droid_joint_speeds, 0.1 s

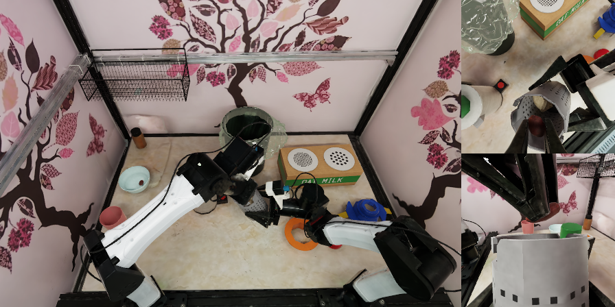R joints 32 85 29 54 -47 0, 247 0 222, 18 98 -2, 98 -18 -1, 76. L joints -50 90 103 -69 -5 -9, 251 19 303, 42 -35 -84, -65 -76 0, 17. Camera -132 62 905, 65 0 -76, -2 -100 -1

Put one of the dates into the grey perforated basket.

[0.00, 0.00, 0.00, 0.00, 0.00, 0.00, 0.62, 0.00, -0.01, -0.01, 0.00, 0.00, 0.00, 0.86]
